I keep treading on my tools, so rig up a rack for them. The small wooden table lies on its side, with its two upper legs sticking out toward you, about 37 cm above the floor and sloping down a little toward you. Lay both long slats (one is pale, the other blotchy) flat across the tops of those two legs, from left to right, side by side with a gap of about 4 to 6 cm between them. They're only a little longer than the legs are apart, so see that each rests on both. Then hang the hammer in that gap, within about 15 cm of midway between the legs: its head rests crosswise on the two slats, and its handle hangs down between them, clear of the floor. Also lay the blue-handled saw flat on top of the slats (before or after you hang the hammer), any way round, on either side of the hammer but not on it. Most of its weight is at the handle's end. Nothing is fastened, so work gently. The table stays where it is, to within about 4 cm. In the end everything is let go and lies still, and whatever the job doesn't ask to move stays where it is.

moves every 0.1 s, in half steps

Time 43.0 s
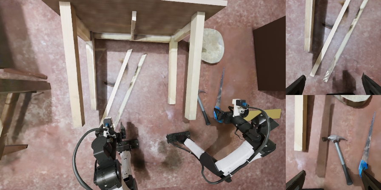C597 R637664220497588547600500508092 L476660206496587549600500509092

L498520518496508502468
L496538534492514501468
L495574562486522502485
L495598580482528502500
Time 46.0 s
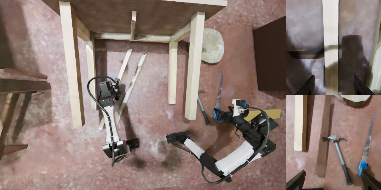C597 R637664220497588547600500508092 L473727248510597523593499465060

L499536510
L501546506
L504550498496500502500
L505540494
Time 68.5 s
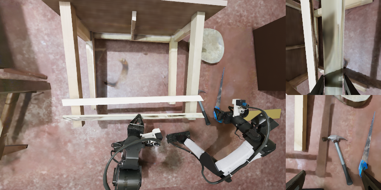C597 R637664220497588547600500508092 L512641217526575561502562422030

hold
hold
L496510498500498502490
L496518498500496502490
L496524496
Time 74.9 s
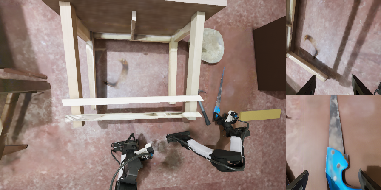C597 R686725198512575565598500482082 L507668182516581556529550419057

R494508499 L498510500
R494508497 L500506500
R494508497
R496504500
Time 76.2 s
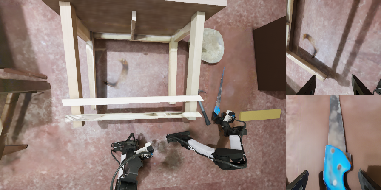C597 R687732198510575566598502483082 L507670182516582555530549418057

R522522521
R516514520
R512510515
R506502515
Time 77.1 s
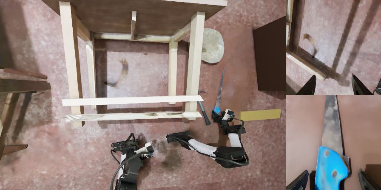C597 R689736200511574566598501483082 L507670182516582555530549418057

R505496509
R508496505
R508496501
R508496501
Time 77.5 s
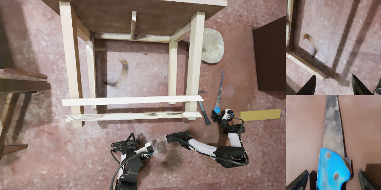C597 R688736200510575566598502482082 L507670182516582555530549418057

R508496501
R508494503
R506496503
hold
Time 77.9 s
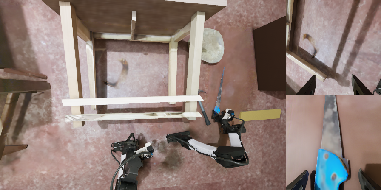C597 R689736200511575566598501482082 L507670182516582555530549418057

hold
hold
R500500500502498498460
R500500500500498498460
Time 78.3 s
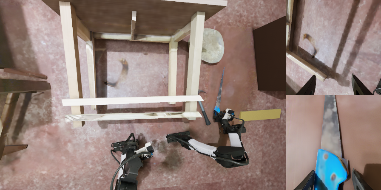C597 R690736201512575566598500482057 L507670182516582555530549418057

R500500500500498500460
R498500500500500500460
R498500500500500500460
R498500500500500500460
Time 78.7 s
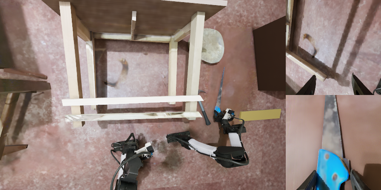C597 R690736201512575566598500482055 L507670182516582555530549418057

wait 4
R498488500
R498476498
R490446503
R485414508502502500490
R468374519
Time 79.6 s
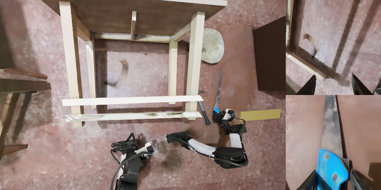C597 R684732200506577564598507482055 L507670182516582555530549418057

R458348532505502491490
R445334538508500487490
R437338539509500489490
R430348534509502491490
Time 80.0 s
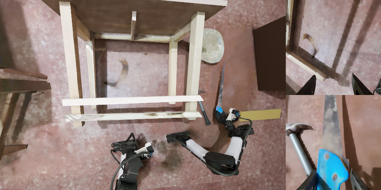C597 R674713205506577564599505485055 L507670182516582555530549418057

R426354532509504491490
R422356530509504491490
R418356527509504491490
R417358525511504493490
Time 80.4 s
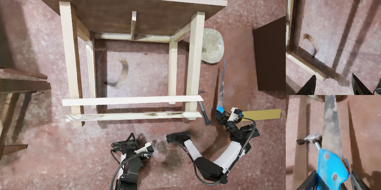C597 R657690211505576565599504488055 L507670182516582555530549418057

R415360521511506493490
R412362516511506493490
R410364512513506493490
R409364508515506494490
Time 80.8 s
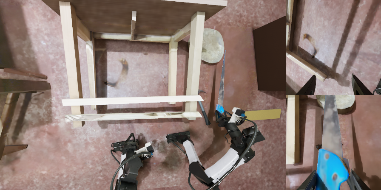C597 R641671215504574567600502491055 L507670182516582555530549418057

R409368504515506494490
R407370500515506494490
R410370496517506494490
R412374492517508496490
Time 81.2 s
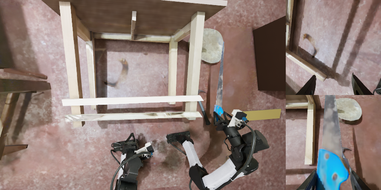C597 R622652217502570571600500497055 L507670182516582555530549418057

R413376490519510496490
R406392494516508498490
R405410502514506500490
R398444511506504501490
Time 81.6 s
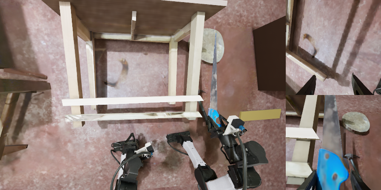C597 R600636217495565576600499508055 L507670182516582555530549418057

R391464520502504500490
R387486522500504500490
R385498523498504498490
R398506517498504498490
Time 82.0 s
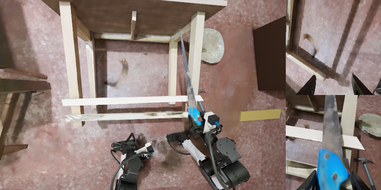C597 R574636220486570570598499521055 L507670182516582555530549418057

R408506516500504496490
R434502511502504496490
R455498507504504498490
R487488505508508499490
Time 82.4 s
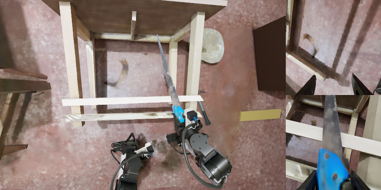C597 R559641221484573566597497526055 L507670182516582555530549418057

R506480503510510501490
R516476504510510501490
R518478504510510501490
R516480504508508501490
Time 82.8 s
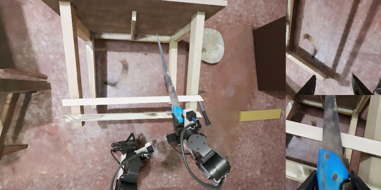C597 R559640221485573567597497525055 L507670182516582555530549418057

R516482502508508501490
R514484502508506501490
R510488501504504500490
R508490499
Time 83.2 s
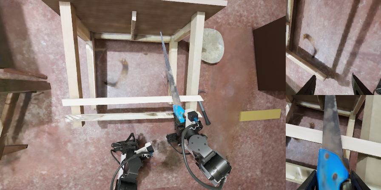C597 R560639222487571569597496522055 L507670182516582555530549418057

R504490498
R504498498
hold
hold
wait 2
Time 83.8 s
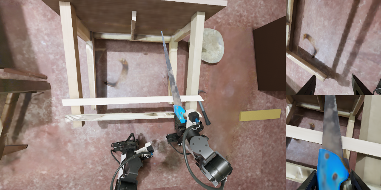C597 R560638222487571570597496522055 L507670182516582555530549418057

hold
R500508496502502502490
R501518494502502504490
R505526492
R505534492498504502490
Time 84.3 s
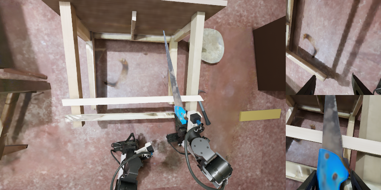C597 R561639221486569571598499521055 L507670182516582555530549418057

R500534496
R498532498
R498524500
R498518500
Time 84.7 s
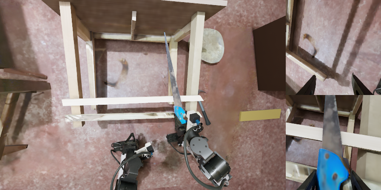C597 R561641220486569571598500520055 L507670182516582555530549418057

R496516500
R496516500
R496516500
R498514500
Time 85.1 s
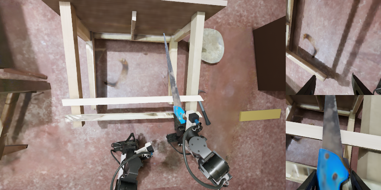C597 R561642220486569571598499520055 L507670182516582555530549418057

R498508502
R500504500
R500504500
R500504500
R500504500
R500504500
R500504500
R500504500
R500504500
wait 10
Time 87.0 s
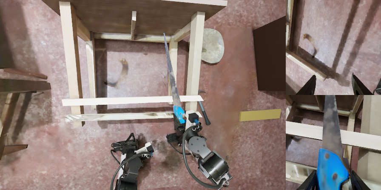C597 R561643220486569571598499520055 L507670182516582555530549418057

R500504500500500500522
R500502500500500500522
R500502500500500500518
R498494502
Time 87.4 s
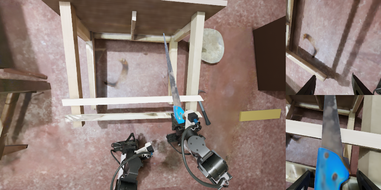C597 R561644220487570571598499519076 L507670182516582555530549418057

R498494502
R498494502
R498494502
R498494502
R498494502
R498494502
R498496500
R500494500
R500496500
R500496500
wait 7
R501482492
R504468486
R517454478498494496500
R529450475499490494500
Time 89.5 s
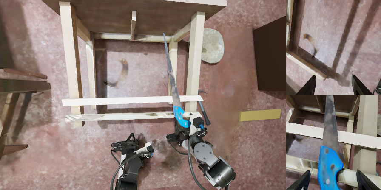C597 R563636216485568572598499521076 L507670182516582555530549418057

R565462493501490492500
R595478511501488490500
R621502513496492485500
R624506504494488485500
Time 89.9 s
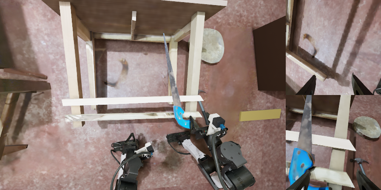C597 R583631220492567574599495515076 L507670182516582555530549418057

R625522498490488485500
R621538499484488484500
R612568504475486485500
R606592510467486486500
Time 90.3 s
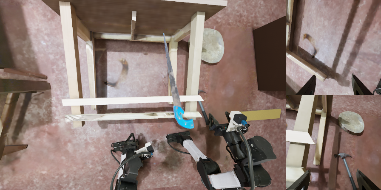C597 R608634220503571570599487509076 L507670182516582555530549418057

R587620516461482490500
R574636522456480493500
R560654525452478499500
R554662524452480501500
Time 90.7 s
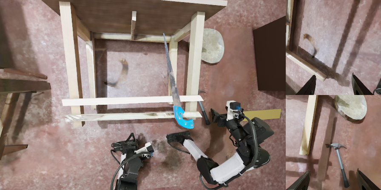C597 R622653223506584554597484515076 L507670182516582555530549418057

R546664519454480501500
R545664513456480501500
R546664505456480501500
R548666501454482501500
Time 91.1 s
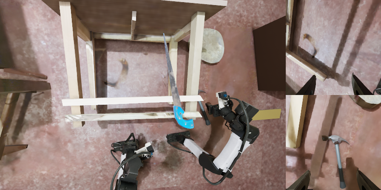C597 R629674227503592538596486525076 L507670182516582555530549418057

R547668495454482501500
R545668491455482503500
R542670485457484503500
R540668482457484503500
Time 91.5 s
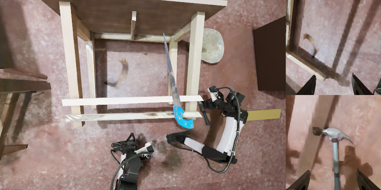C597 R638701230503598518593491535076 L507670182516582555530549418057

R531656477461486504500
R525646475465488504500
R515616472473492507500
R505594470479496508500
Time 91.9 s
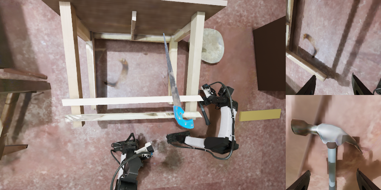C597 R643720231503600506591495540076 L507670182516582555530549418057

R499564470485498508500
R495544471487500509500
R495534471487500509500
R495532471489500507500
R495532471489500507500
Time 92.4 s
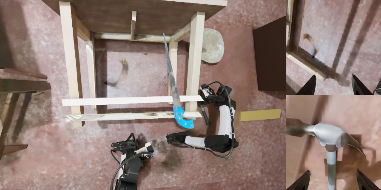C597 R643723231503600504591496541076 L507670182516582555530549418057

R495532471489500507500
R494524477491500507500
R495516487493500505500
R495508493
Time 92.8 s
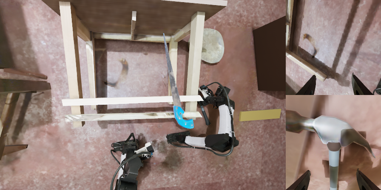C597 R643726228501600500591499541076 L507670182516582555530549418057

R496504498
hold
hold
hold
R498520500500500502480
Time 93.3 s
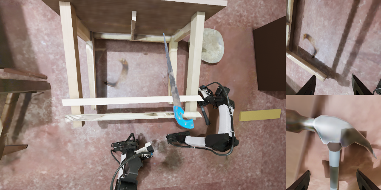C597 R643726228501600500591500541070 L507670182516582555530549418057

R500538498500500502480
R500548496500500502491
R500546496
R500532498
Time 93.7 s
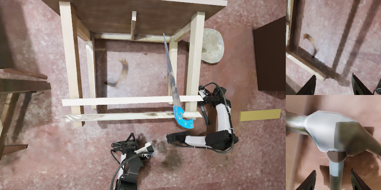C597 R643734227500600499591501541056 L507670182516582555530549418057

R502524500
R502512502
R502506502
hold
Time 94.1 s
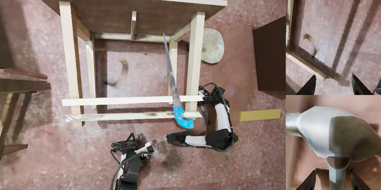C597 R643736226499600499591501541056 L507670182516582555530549418057

R500500504
R502498504
R502500504
R500500504
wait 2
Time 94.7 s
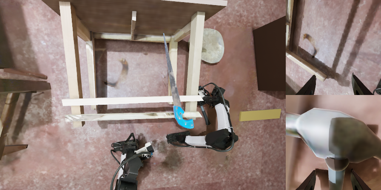C597 R643736226499600499591501541056 L507670182516582555530549418057

hold
R500498502500500500460 L500500500500500500509
R500498500500500500460 L500500500500500500509
R500498502500500500466 L500498500
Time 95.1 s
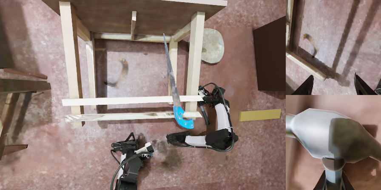C597 R644736227500600500591500541022 L507670182516582555530549418065

R498498500500500500478
R498498502500500500479
R498498500500500500479
L519472496499524494500
L537446492499546488500
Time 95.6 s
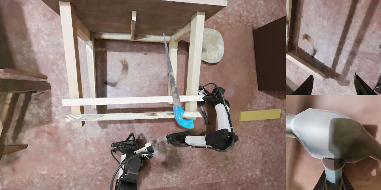C597 R644736227500600500591500541022 L507668181518583553528548417065

L551406514502556478500
L561382535505558472500
R498488502 L574384555511542473500
R498476502 L584394562517526476500
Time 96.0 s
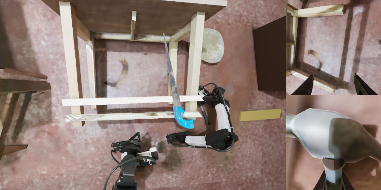C597 R643736227500600500591500541022 L515652189536580548513546412065

R508444503512502503490 L604422546523512474500
R517412506522506502490 L617442533527502471500
R543372513547512497490 L602510519515492475500
R568334522570520490490 L578582519500484484500
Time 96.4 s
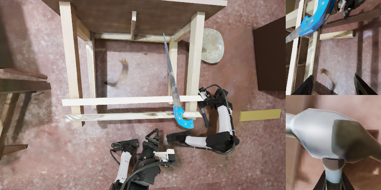C597 R645731224495600504593503536022 L537645196552564556512559420065

R570308524582526483490 L552632524487478492500
R558308525583526481490 L538646524484476496500
R527316525578524483490 L530644523486472496500
R509320527578524487490 L528638521490470497500
